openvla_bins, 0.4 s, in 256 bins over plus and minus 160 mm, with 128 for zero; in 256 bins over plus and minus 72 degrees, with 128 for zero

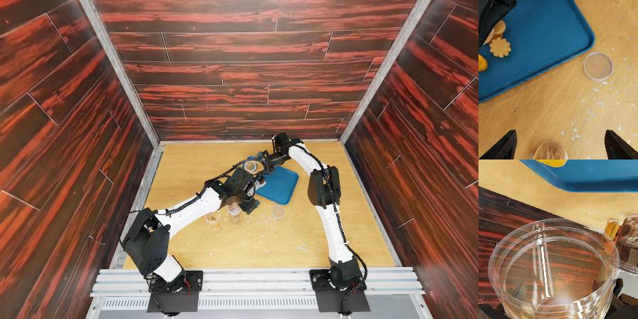R 73 39 934, -91 38 14, 32 89 -33, 65. L 50 165 824, 48 26 84, 57 63 -52, 81. Camera 881, -1 -64 -77

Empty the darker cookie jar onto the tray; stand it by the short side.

130 125 127 126 130 129 139 48 129 98 131 152 134 251
